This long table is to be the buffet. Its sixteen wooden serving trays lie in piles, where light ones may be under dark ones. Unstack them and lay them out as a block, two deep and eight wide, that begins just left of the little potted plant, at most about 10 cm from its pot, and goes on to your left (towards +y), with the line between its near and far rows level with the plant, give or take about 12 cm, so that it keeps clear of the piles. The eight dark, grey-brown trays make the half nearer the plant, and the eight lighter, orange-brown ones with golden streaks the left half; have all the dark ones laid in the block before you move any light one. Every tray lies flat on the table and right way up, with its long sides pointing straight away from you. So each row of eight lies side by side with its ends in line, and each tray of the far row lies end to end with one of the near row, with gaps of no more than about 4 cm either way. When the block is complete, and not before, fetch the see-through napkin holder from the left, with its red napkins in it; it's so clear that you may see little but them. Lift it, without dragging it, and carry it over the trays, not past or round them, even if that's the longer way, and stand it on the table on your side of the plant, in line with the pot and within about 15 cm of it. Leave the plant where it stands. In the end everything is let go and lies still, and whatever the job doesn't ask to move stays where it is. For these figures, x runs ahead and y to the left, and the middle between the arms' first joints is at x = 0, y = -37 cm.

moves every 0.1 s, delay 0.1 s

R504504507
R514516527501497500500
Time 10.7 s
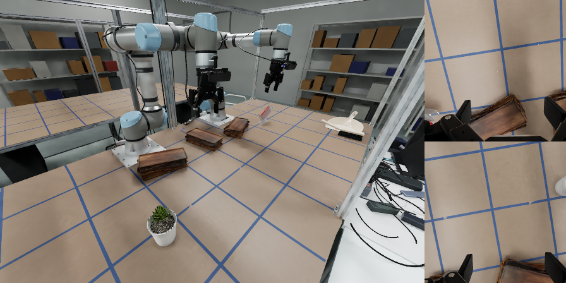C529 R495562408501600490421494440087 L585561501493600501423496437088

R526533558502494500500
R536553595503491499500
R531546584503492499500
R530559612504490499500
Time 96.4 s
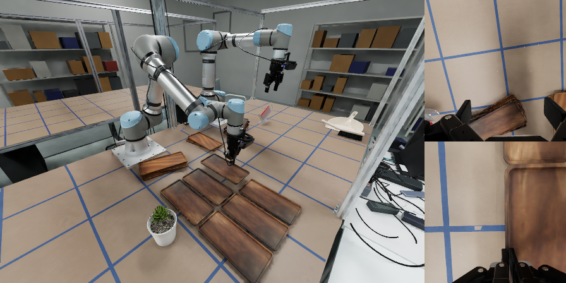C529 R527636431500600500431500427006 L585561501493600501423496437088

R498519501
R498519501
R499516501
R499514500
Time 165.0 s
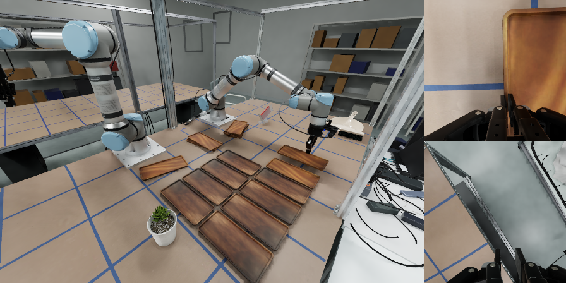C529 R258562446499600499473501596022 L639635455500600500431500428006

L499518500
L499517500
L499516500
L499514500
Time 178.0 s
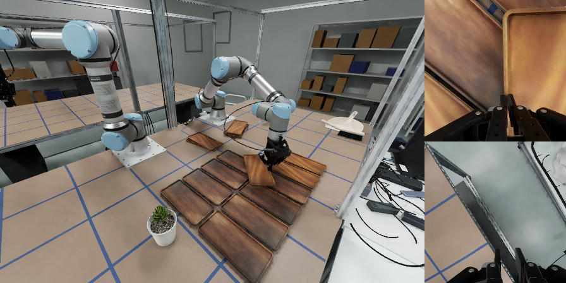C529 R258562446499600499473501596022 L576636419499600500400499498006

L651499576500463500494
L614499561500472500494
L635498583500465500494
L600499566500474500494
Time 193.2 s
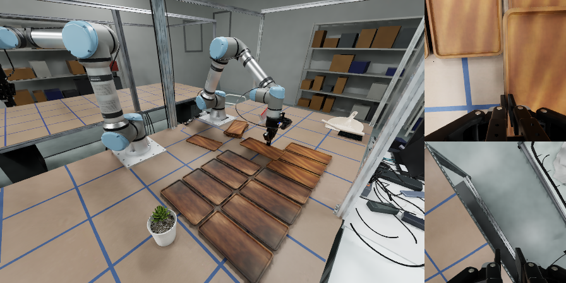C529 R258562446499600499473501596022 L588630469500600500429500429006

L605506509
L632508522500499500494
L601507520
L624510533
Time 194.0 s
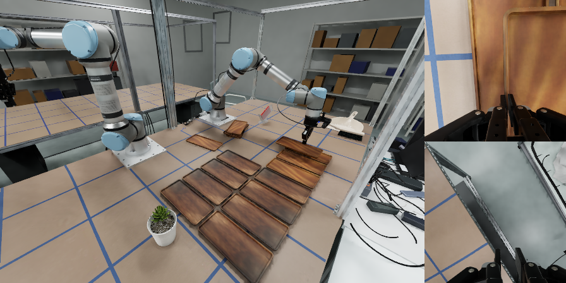C529 R258562446499600499473501596022 L647633480500600500430500429006

L589511548
L584511551
L570511547
L556509539
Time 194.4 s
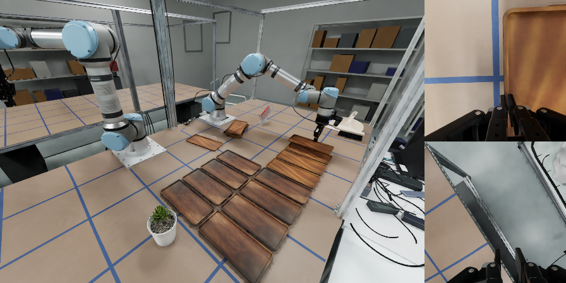C529 R258562446499600499473501596022 L670636492500600500431500428006

L538507528
L523505518
L512504510
L506503505
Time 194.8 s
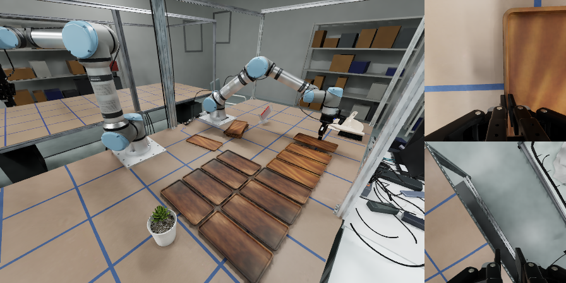C529 R258562446499600499473501596022 L681637500500600500431500428006

L503503503
L501502501
hold
hold
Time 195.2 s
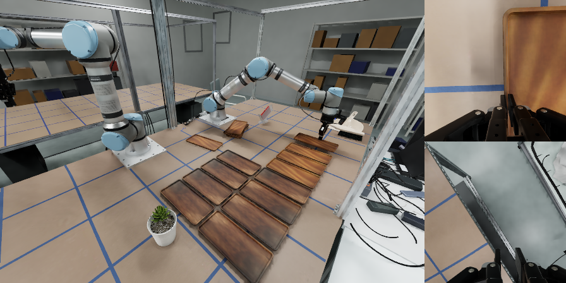C529 R258562446499600499473501596022 L682638501500600500431500428006

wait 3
L499504500
L499509500
L499510500
L500512500
L500513500
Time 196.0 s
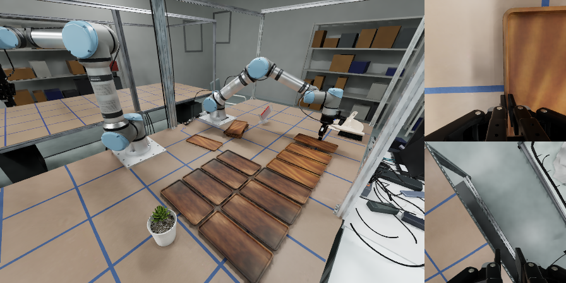C529 R258562446499600499473501596022 L682639501500600500431500428006

L500511500
L500511500
L500510500
L500508500
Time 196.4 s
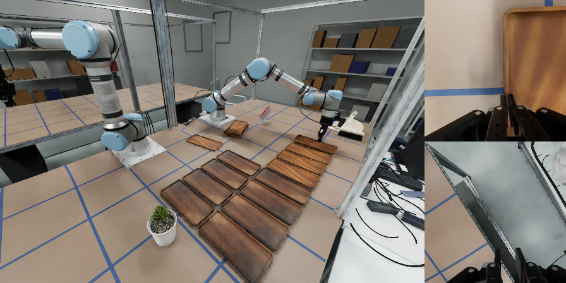C529 R258562446499600499473501596022 L682642501500600500431500428006

L500507500
L499505500500499500516
L499503500500499500516
L499502500500499500516
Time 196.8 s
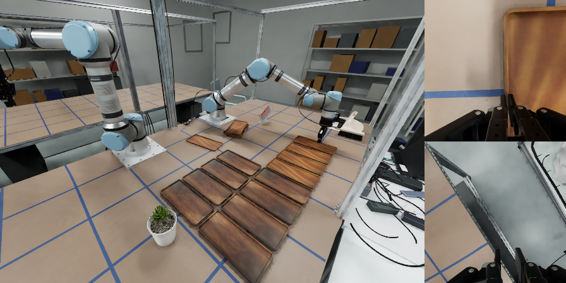C529 R258562446499600499473501596022 L682643501500600500431500428006

L500502500500500500516
L500499500500500500510
L500497500
L500491500
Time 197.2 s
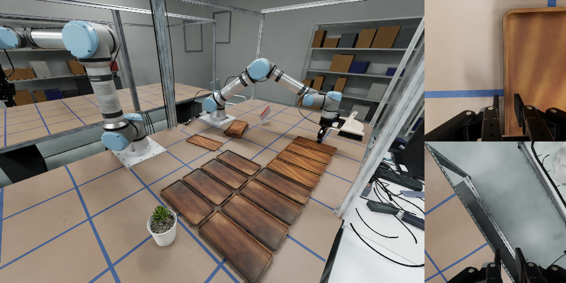C529 R258562446499600499473501596022 L682643501500600500431500428022

L500485500
L500479500
L501480499
L501485499
L501490499
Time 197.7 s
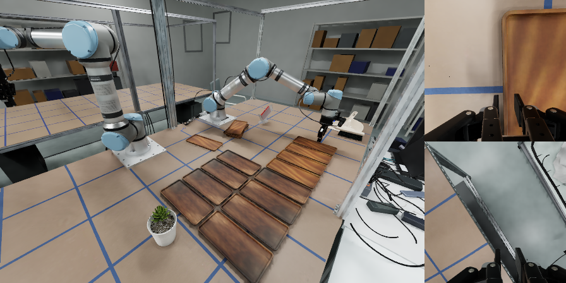C529 R258562446499600499473501596022 L682640501499600500431499428022

L501493500
L501495500
L501496500
L501497500
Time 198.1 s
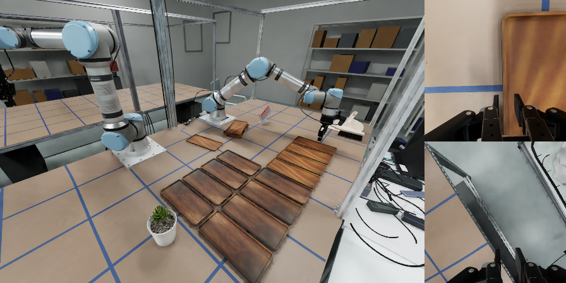C529 R258562446499600499473501596022 L682639501499600500431500428022

hold
hold
hold
hold
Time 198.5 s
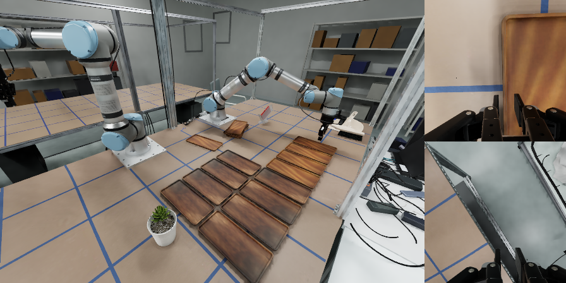C529 R258562446499600499473501596022 L682638501500600500431500428022

hold
L494500495
L477498482
L450493463
L414489442501499500500
L377484425
L394487438
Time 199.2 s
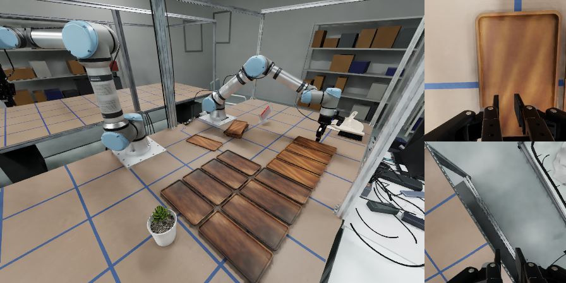C529 R258562446499600499473501596022 L672636493500600500431500428022

L366485434500498500500
L398489454
L363488450
L393491464
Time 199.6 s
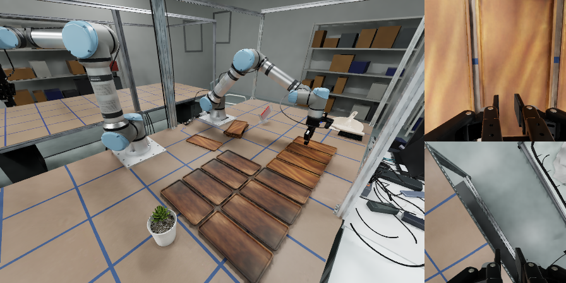C529 R258562446499600499473501596022 L644633477500600500432500427022

L354489464500498501500
L386492475
L347491480
L380493488
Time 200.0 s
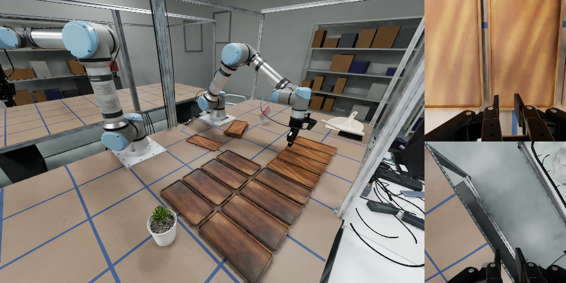C529 R258562446499600499473501596022 L613630467499600500433499426022

L344493498501499500500
L379495502
L347496516501498500500
L383498516
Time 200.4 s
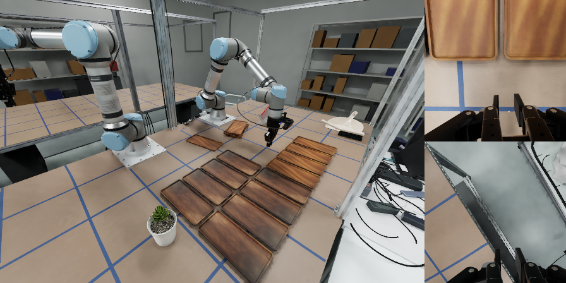C529 R258562446499600499473501596022 L580628465499600500433500426022

L356500533
L390501529
L368503547500499499500
L401503539
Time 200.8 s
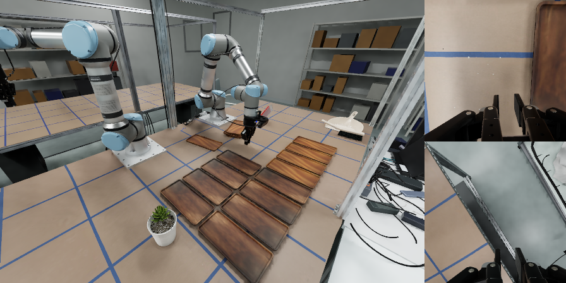C529 R258562446499600499473501596022 L549628470499600501434500425022

L385505556
L380508571500498500500
L404507560
L405509569
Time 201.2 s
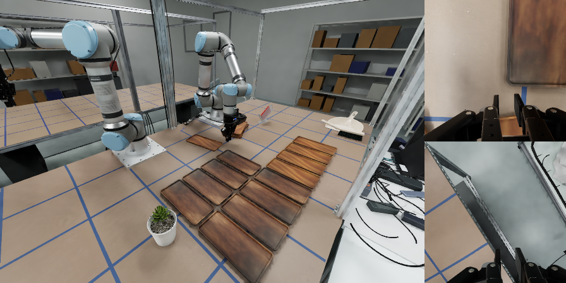C529 R258562446499600499473501596022 L521628482500600501435500424022

L416510570
L426510568500499499500
L443509556
L462506539
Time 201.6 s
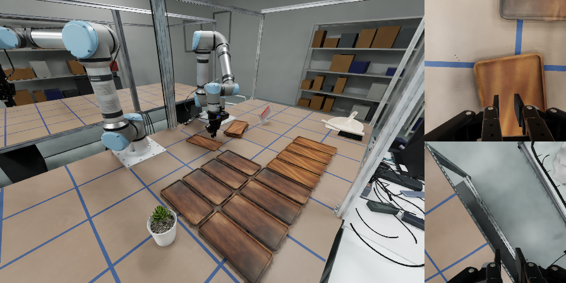C529 R258562446499600499473501596022 L500630497499600501436500423022

L478504524
L489503513
L495502507
L498501504
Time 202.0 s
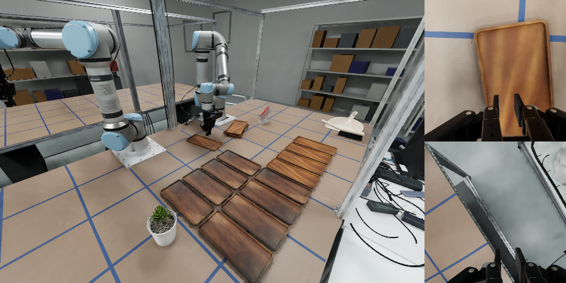C529 R258562446499600499473501596022 L493631505500600500436500423022

L499501502
hold
hold
hold
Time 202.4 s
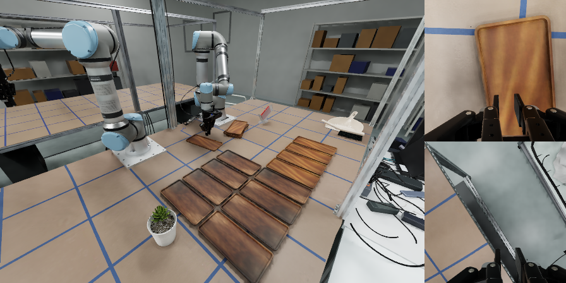C529 R258562446499600499473501596022 L492632505500600501436501423022

hold
L503503503500498500500
L504505507500496500500
L506508511500495500500
L507510513500494500500
L507512514499494500500
L507513514499494500500
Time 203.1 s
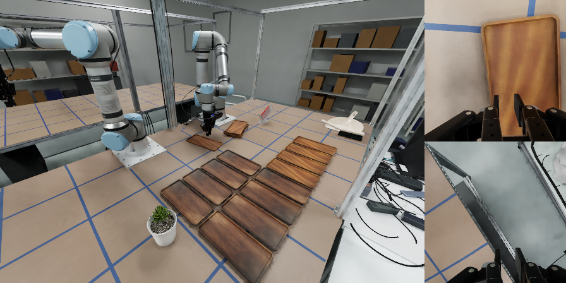C529 R258562446499600499473501596022 L493634508500600501439501421022

L507514513500494500500
L506515512500494500500
L505517510500495500500
L504519508500496500500
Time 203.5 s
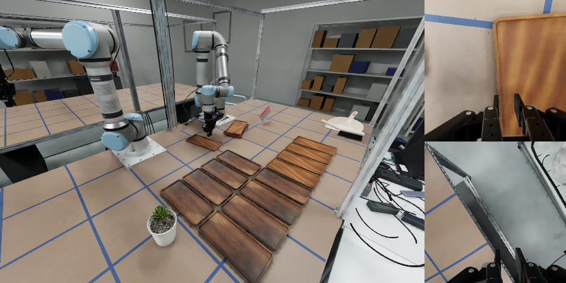C529 R258562446499600499473501596022 L495637511500600500443500418022

L503519506
L502518504
L501516502
L501513501
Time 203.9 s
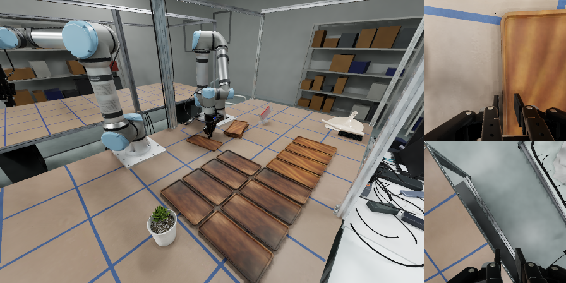C529 R258562446499600499473501596022 L496641512500600500445500417022

L500510501
L500507500
L500505500500500500478
L500503500500500500478
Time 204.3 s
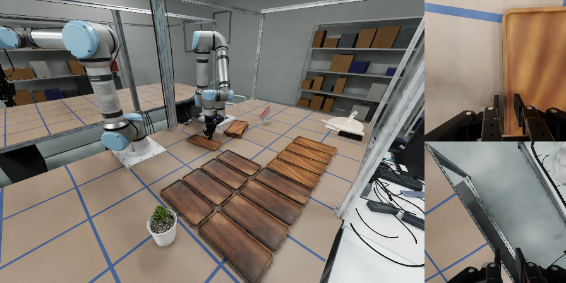C529 R258562446499600499473501596022 L496644512500600500445500416022

L500502501500500500478
L500502501
L500499501500500500488
L500497501500500500494
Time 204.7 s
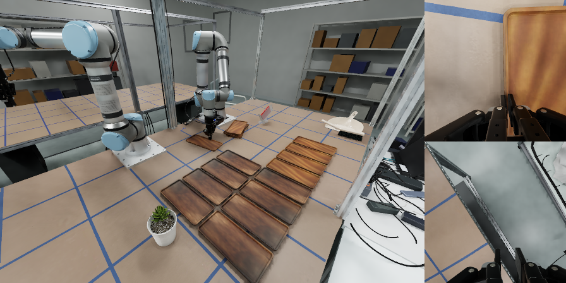C529 R258562446499600499473501596022 L496644512500600500445500416006

L500491501501500500494
L500485501501500500494
L500480499
L500477499
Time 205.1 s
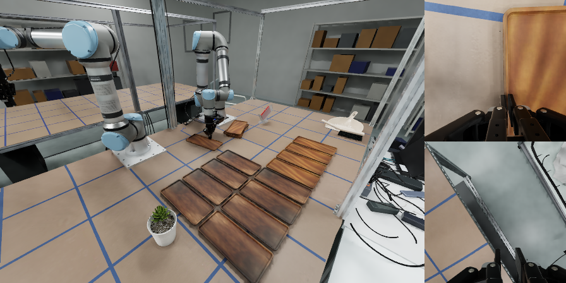C529 R258562446499600499473501596022 L496643513500600501445501416006

L500477499
L500483499
L500488499
L500493499
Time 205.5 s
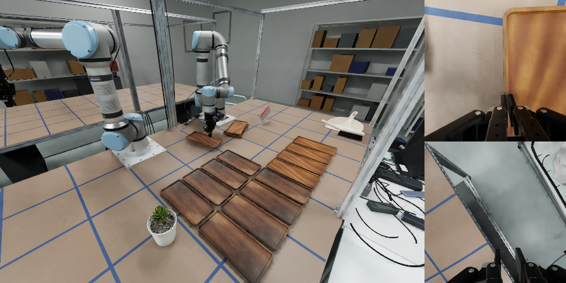C529 R258562446499600499473501596022 L496638513500600501445501416006

L500496499
L500497499
L500498499
hold
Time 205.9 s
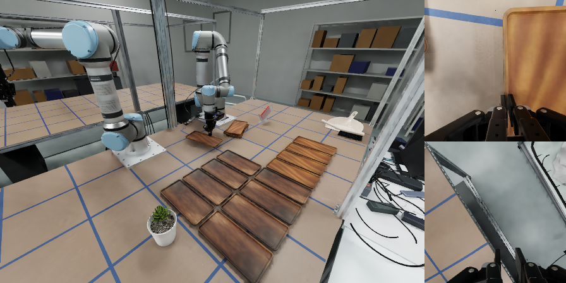C529 R258562446499600499473501596022 L496637513500600501445501416006

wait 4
L506500494
L523498477500502501494
L550495454500505501494
L583494432500507501494
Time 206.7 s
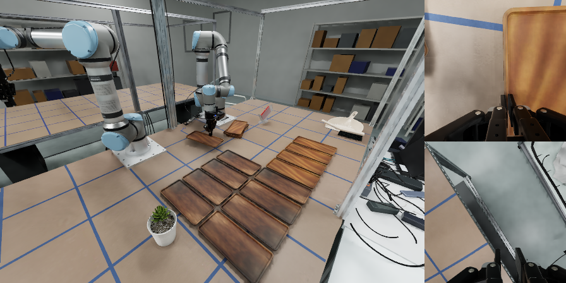C529 R258562446499600499473501596022 L498636510500600500445500417006

L617494417500509501494
L601496432500508500494
L622498433500509500494
L592499455500507500494
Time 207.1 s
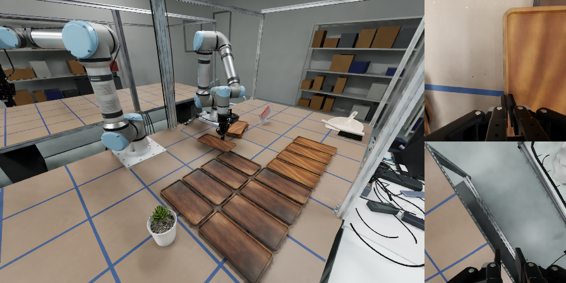C529 R258562446499600499473501596022 L520634493500600500439500420006

L612501456500507500494
L624503461500508500494
L602503471500506500494
L601504477500506500494
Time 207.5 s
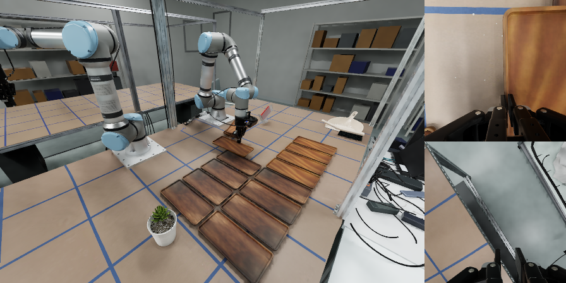C529 R258562446499600499473501596022 L546634482500600500435500424006

L581505485500505500494
L557504491500503500494
L536503495
L520503498
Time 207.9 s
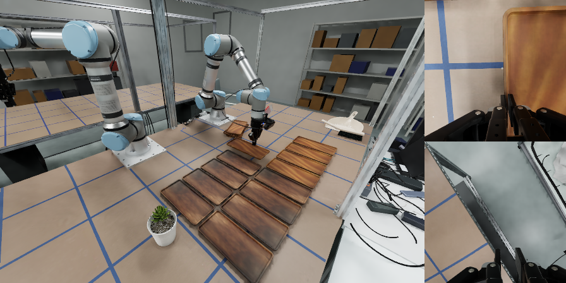C529 R258562446499600499473501596022 L567635477500600500432500427006

L510502500
L505502500
L502501501
hold
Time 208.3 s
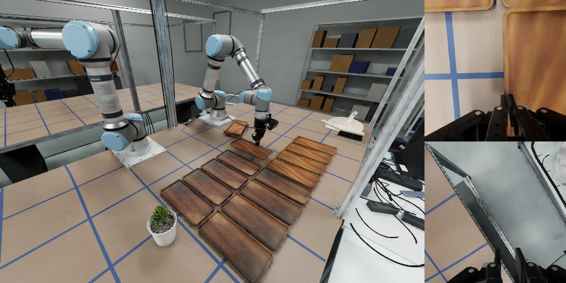C529 R258562446499600499473501596022 L570635477500600500431500427006

hold
L498500500
L498500500
L498500500
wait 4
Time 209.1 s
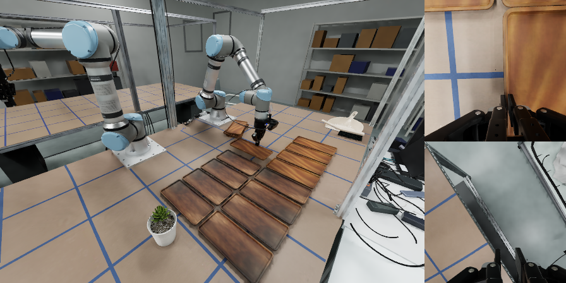C529 R258562446499600499473501596022 L570635477500600500431500427006

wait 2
L501505500
L501510500
L501514500
L500518500
L500516500
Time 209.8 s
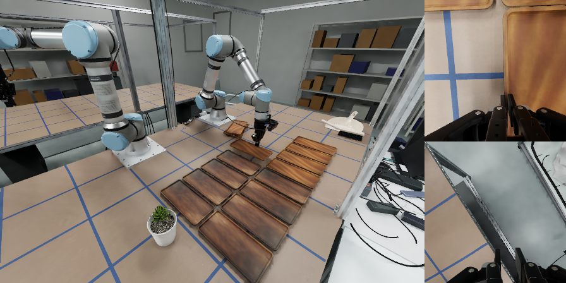C529 R258562446499600499473501596022 L570637477500600500431500427006

L500516501
L500515501
L500513501
L500512501
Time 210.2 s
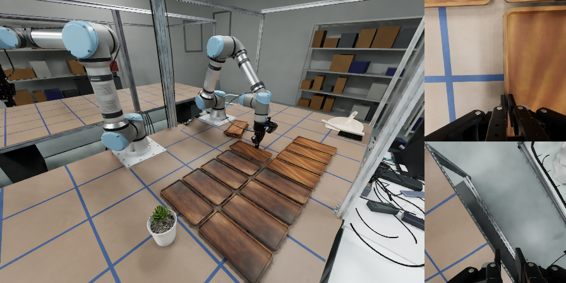C529 R258562446499600499473501596022 L570640477500600500431500427006

L500511500
L500509500
L500508500
L500506501501500500516
